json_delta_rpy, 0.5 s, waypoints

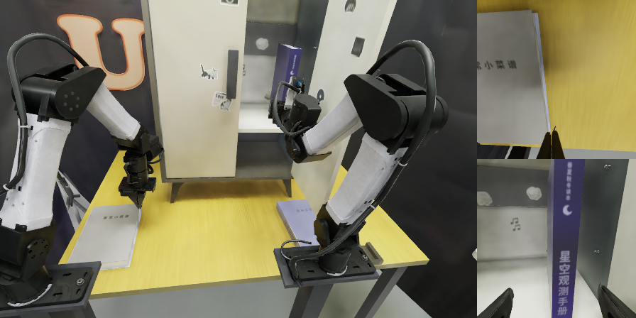R 404 -292 451, 97 -16 19, -17 -99 1, 76. L 313 182 123, -2 7 -100, 0 -100 -7, 0. Camera -320 -17 683, 84 -15 -52, -14 -99 7

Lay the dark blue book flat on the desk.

{"right": {"position": {"x": 105.5, "y": -20.2, "z": 2.2}, "rotation": {"roll": 0.3, "pitch": -0.1, "yaw": -2.0}}, "left": {"position": {"x": 0.1, "y": 0.3, "z": 0.0}, "rotation": {"roll": 0.1, "pitch": -0.1, "yaw": 0.1}}}
